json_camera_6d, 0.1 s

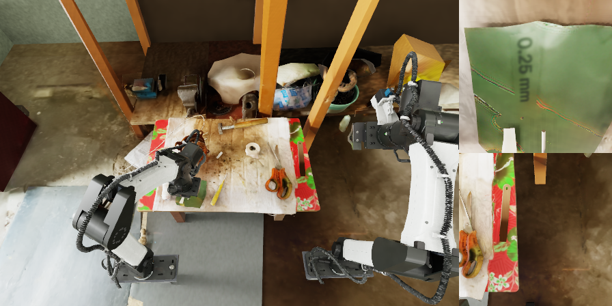R 381 -41 709, 1 2 100, 100 -1 -1, 94. L -149 148 934, 2 50 87, 99 13 -10, 1. Camera 916, -2 -51 -86
{"right": {"position": [0.381, -0.041, 0.709], "rotation": [-0.005, -1.000, 0.017, 1.000, -0.006, -0.008], "gripper": 0.094}, "left": {"position": [-0.149, 0.148, 0.934], "rotation": [0.161, -0.858, 0.489, 0.987, 0.130, -0.097], "gripper": 0.001}}

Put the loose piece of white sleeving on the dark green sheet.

{"right": {"position": [0.381, -0.041, 0.709], "rotation": [-0.006, -1.000, 0.017, 1.000, -0.006, -0.008], "gripper": 0.094}, "left": {"position": [-0.150, 0.157, 0.945], "rotation": [0.153, -0.851, 0.503, 0.988, 0.126, -0.087], "gripper": 0.000}}
